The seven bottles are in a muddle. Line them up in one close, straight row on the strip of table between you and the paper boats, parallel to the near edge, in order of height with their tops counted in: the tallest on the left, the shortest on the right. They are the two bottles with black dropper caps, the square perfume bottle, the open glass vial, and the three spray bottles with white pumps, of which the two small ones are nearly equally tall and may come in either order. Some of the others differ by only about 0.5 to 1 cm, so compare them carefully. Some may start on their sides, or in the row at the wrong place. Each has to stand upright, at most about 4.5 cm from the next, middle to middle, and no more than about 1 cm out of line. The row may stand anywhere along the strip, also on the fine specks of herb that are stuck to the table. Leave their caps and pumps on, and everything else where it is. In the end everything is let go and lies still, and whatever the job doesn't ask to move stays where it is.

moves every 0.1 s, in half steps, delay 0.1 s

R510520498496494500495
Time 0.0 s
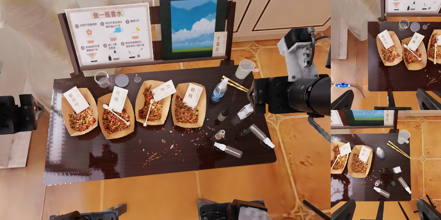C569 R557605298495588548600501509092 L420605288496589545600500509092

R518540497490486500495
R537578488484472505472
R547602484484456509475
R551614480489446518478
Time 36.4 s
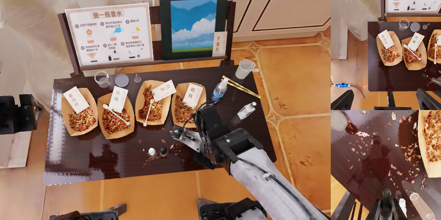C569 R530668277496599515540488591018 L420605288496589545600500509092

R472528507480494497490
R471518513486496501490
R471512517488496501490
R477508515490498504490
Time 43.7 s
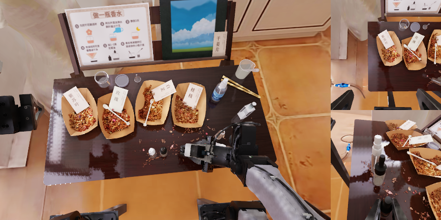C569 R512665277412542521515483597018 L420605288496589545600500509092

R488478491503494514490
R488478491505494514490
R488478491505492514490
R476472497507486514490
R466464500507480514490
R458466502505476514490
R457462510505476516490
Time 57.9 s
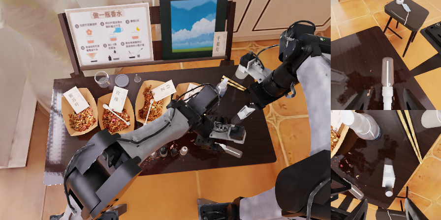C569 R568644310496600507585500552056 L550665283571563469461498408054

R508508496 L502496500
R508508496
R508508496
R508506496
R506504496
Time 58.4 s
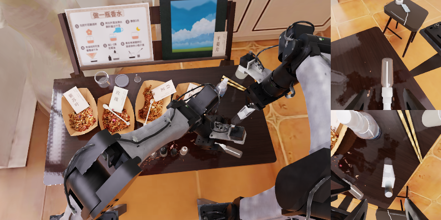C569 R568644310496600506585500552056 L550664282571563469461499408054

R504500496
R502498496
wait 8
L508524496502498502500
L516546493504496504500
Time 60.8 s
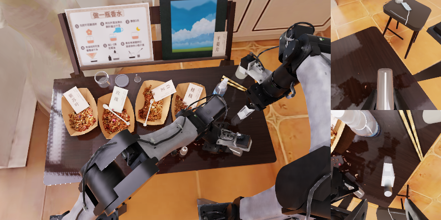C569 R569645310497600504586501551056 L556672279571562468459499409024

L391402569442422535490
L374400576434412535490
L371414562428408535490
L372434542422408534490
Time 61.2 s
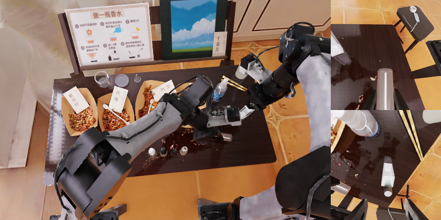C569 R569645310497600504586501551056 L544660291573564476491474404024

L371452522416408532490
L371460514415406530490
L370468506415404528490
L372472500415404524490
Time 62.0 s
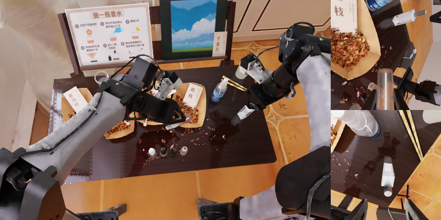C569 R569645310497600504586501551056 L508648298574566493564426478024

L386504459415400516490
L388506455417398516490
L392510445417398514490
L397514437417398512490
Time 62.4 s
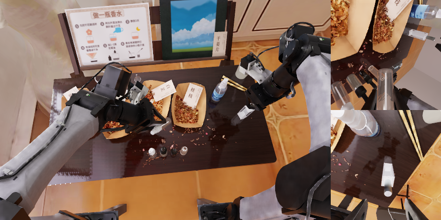C569 R569645310497600504586501551056 L495648293573568500565429528024

L401520429416396508490
L405526428416394508490
L413534424416396506490
L421540422418398504490
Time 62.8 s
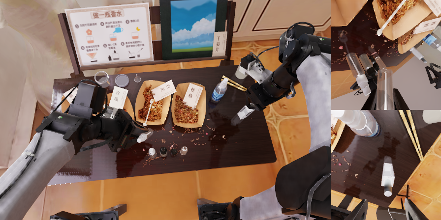C569 R569645310497600504586501551056 L482649283571570510537452580024

L439554427426408503490
L455564434436420503490
L476564455454442506490
L491558478472460507490
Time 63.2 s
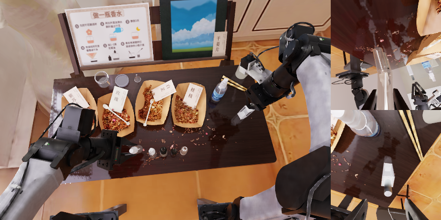C569 R569645310497600504586501551056 L477655273568573511507478597024

L494538496488474505490
L492524500496482506490
L486518501498486506490
L486516497498488508490
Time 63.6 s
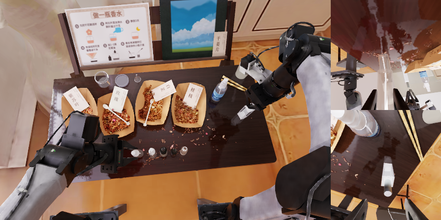C569 R569645310497600504586500551056 L477658273567573513498485599024

L486518493496490508490
L484518491496490508490
L484518489496490508490
L484518489496490508490
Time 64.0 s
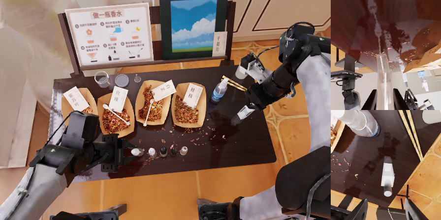C569 R569645310497600504586500551056 L477658273567573513497485599024

L484518489496492508490
L484518489496492508490
L484518489496492508490
L484518489496492508490
L484518489496492508490
R504530506502508500500 L492526496497504512490
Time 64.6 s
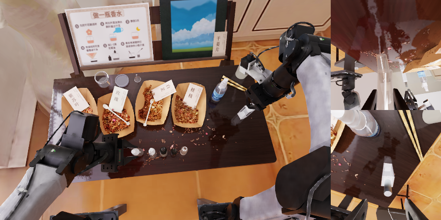C569 R569645310497600504586500551056 L477659273567573513496485599024

R505558512504518500500 L500532502501516512490
R505586512504520500500 L504540504495518512490
R503600512504520500500 L506540506492518510490
R503584516506514498500 L503530512494512508490
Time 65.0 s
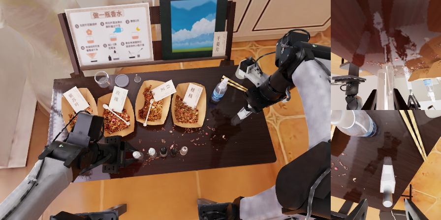C569 R569651309497600504589501546056 L477665271564577506501492600024

R503570518508510498500 L505522516494508506490
R503550518506506498480 L503518512496506506490
R503538512502504498480 L501514512496506504490
R502530508500502500470 L500510508498504504490
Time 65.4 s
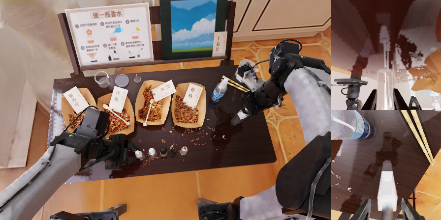C569 R569658310497600506591500542042 L478669272563578499504498600024

R500528500496500500480 L498510504500504504490
R494502492494500502490 L494510500500502506514
R491474488492498502490 L494510500498502506510
R480442491494494500490 L494510500498502506534
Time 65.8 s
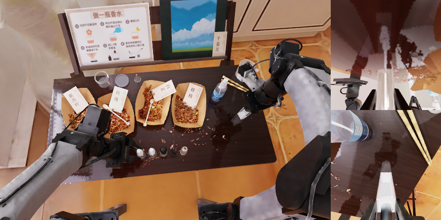C569 R569657310497600506591500542027 L478669273563578499504498600035

R468416493496492500490 L496508500498500506527
R433414485496480500490 L484480499502502504515
R395420473496470500490 L470454501506504504500
R368430464496460502490 L445428516528518509500
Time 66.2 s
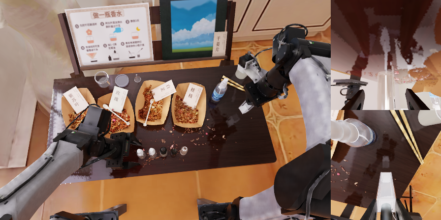C569 R562645312498600507587499549027 L478669273562578498505498600060

R360434462500456500490 L423412528547532516500
R362438464504456500490 L406414532563546527500
R361442466506458502490 L403424528570556535500
R363444468508458502490 L397432525572562545500
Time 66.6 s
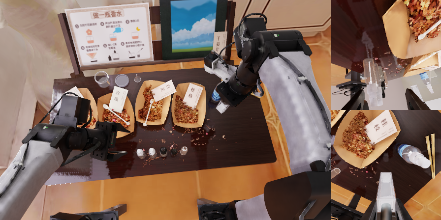C569 R539637308496600507572498570027 L466655283557580516520468593060

R363444470508460502490 L395434529572566551500
R363444468510460504490 L386432533569568559505
R362448464510460504490 L382432535569568567505
R364466456506460504490 L372430530563566575500
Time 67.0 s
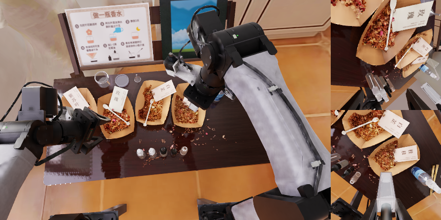C569 R519628305492599512555494583027 L452646290546583531548447570064

R362478452502460502490 L365428528558566583500
R362502446500458500490 L357424527550564590500
R363516442498458500490 L353424525544562596500
R369536432498456498490 L363430518532556594500
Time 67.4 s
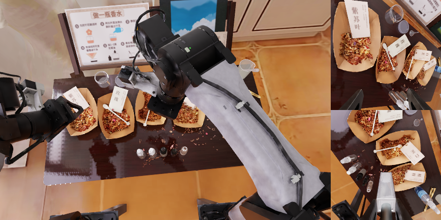C569 R497622297485598514533492594027 L432635297525584547581455537065

R371546430498456498490 L373438514522550587500
R379564424498456498490 L400452507513540573500
R383578425500456498490 L420464504505532558500
R401596429500460498490 L448478502500520540500
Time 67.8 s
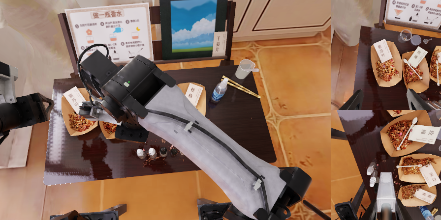C569 R479627283486599507509494599027 L415626300505583556598485514065

R417612432500462498490 L464484500501512526500
R448616456500470500490 L476490499499506516500
R467612476502478502490 L480490499499502512500
R480588495504486506490 L480490499500500508500
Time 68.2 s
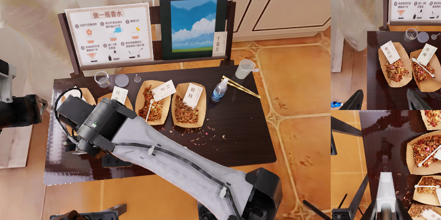C569 R472644271491600502491497600027 L412625300500583556600496506065

R482564501506490510490 L482490499500498508500
R480534505507492512490 L482490499500498508500
R478516505505492512490 L482490499500498506500
R480502503505492512490 L484490499502498506500
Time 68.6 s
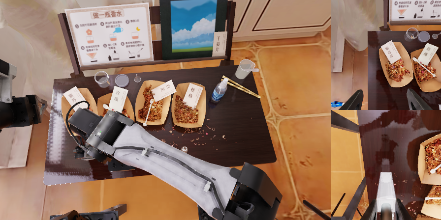C569 R471652271490600502490497599027 L411625300500583556600496506065

R484500501506492510490 L484490499502498506500
R488500499504494508490 L484490499502498506500
R490502498504494506490 L484490499502498506500
R492502498504494506490 L484490499502498506500
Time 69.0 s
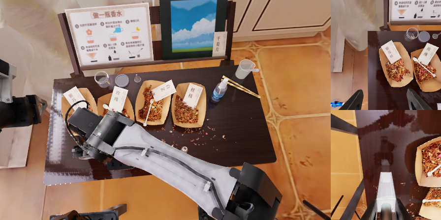C569 R470652272489599503489496599027 L411625300499583556600497506065

R492502498504494506490 L486490501502500506500
R492502498504494506490 L490490502
R492502498504494506490 L494492502
R492502498502494506490 L496494502
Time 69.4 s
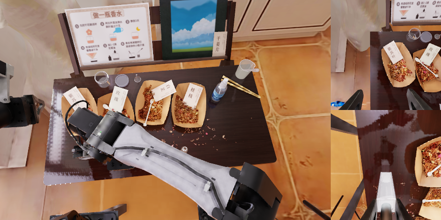C569 R470652272489599503489496599027 L410624300498583556600498506065

R492498498502494506490 L496494502
R492496498502496506490 L496494502
R494494498502496504490 L496496502
R496494498 L496498500
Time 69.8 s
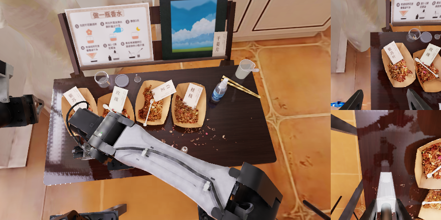C569 R470653272488599503488495599027 L410624300498583556600499506065

R496496498 L496498500
R496496498 L496498500
R496496498
R496496498
R496494498
R496496498
R498496498
R498496500
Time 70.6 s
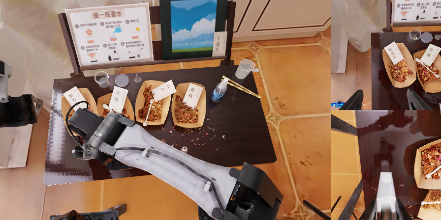C569 R470653272487599503487495599027 L409623300497582557600499506065

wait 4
R506514500498502498490
R512530501496502492490
R508532504494502492490
R498528506496502494490
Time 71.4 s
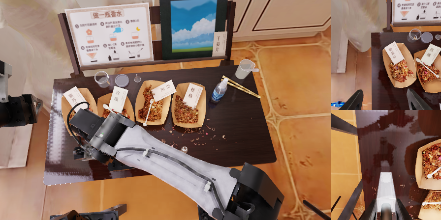C569 R471654272488599503487495599027 L409623300497582557600499506065

R496530508496502494490
R496536508494502492490
R496536508494502492490
R498534506494502492490
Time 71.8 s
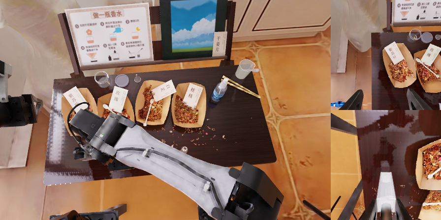C569 R470654272488599503487495599027 L409623300497582557600499506065

R498528506496502494514
R498524504496502494509
R500524504496502494540
R502524502496502494532
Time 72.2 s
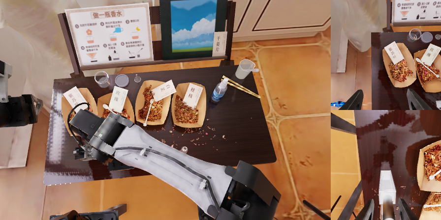C569 R470655272489599503487496599052 L409624300497583556600499506065

R512494497490508494518
R522466493486514493500
R562440509484532495500
R601420523484552499500
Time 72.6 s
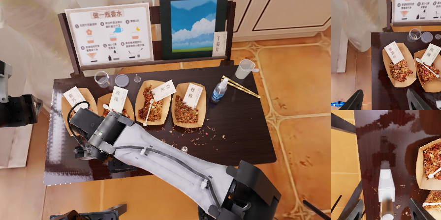C569 R471653273489599502489496599069 L409624300497583556600499506065

R641410534488570505508 L520500507500504500500
R657410535490580510508 L537500514502510500500
R665426526488582509515 L581502524504520500500
R661440521486584509511 L619504533506530500500
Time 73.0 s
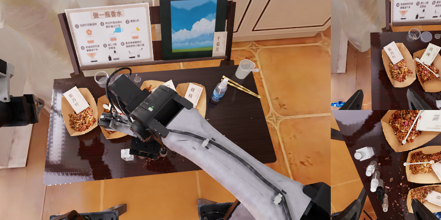C569 R490637282481598510523494597079 L411624301498583556600500503065

R659446519485584511510 L649508535508536498500
R657446517485584515505 L655510533510534496500
R654442513489584518500 L657512531512532497500
R650436513493584520500 L657510533514532495500
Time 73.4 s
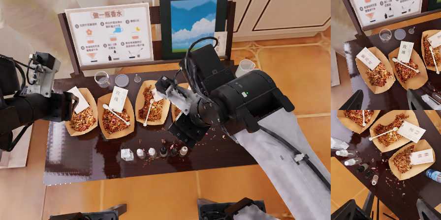C569 R518625290480596522564496577092 L435625305511583555598500479065

R641426518503582520500 L656514539514530493500
R637418526513584519500 L656522543512530493500
R619426527517576517500 L658528547508530492500
R605436527517568515500 L660524549510530492500
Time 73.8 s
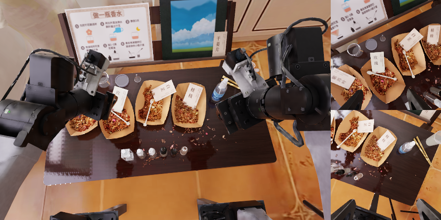C569 R546611295488591539594497535092 L464629310526582552590500456065

R575454523513552513500 L664510552512530491500
R555464523512542511500 L668492556517532489500
R525478517506524510500 L674480558517534487500
R511486517504516508500 L676478554515534487500
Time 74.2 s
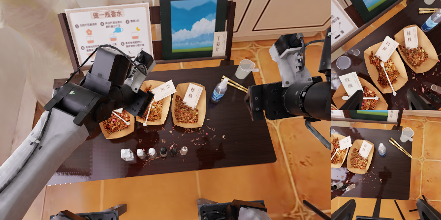C569 R557606296496588546599498513092 L489633316536581546579500439065

R503492516502510506500 L678478546513538487500
R501496514502508506500 L680480538511542488500
R501496514502506506500 L679484528509546488500
R501496514502506506500 L675494518504548490500
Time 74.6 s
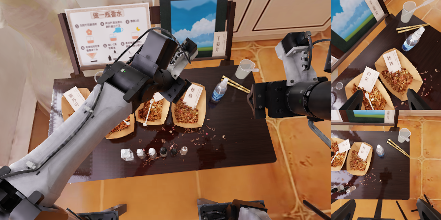C569 R557605296496588547599499512092 L512631324545578544569500427065

R501496514502506504500 L648522501500544496500
R501496514502506504500 L625544490496538498500
R501496514502506504500 L583558482494528500500
R501496514502504504500 L557558485494518500500
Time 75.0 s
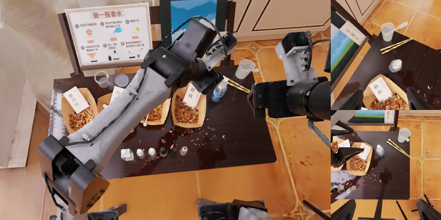C569 R557605296496588547599499511092 L535633329555575536553501415065

R501496514502504504500 L535536486496512498500
R501496514502504504500 L529518487498510496500
R501496514 L529508487500510494500
R501496514 L529508487500508494500
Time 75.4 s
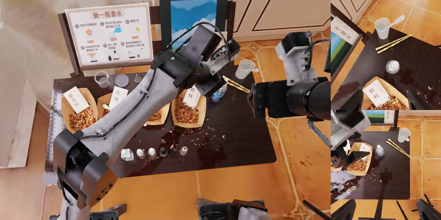C569 R557605296496588547599499511092 L536637328555577534552501415065

R501496514 L529508487500508496500
R501496514 L529508489500508496500
R501496514 L529508489500508494500
R499498512 L527508489500508494500
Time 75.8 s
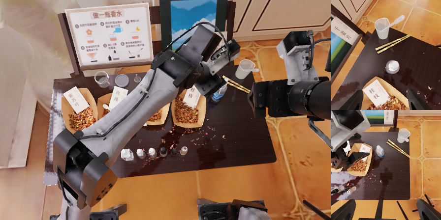C569 R557605297496588548600499510092 L536637328555577534552501414065

R500500510 L529508487498508496500
R498500508 L529510487498508496500
R498500508 L529508487500508494500
R498502508 L527510487498508496500
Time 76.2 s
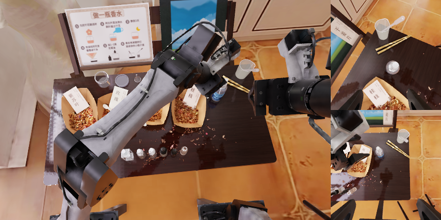C569 R557605297496588548600500509092 L537637329555576534552501414065

R498502506 L527510487498508496500
R498502506 L527510487498508496500
R498502508 L527510487498508496500
R498502506 L527510487498508496500
R498502506 L525508487500508496500
R498502506 L518502493500506496500
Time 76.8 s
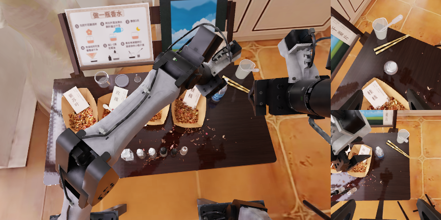C569 R557605297496588548600500509092 L538638328555577532550500414065

R498502506 L512496499
R498502506 L506496504
R498502506 L504496506
R500502506 L504496506
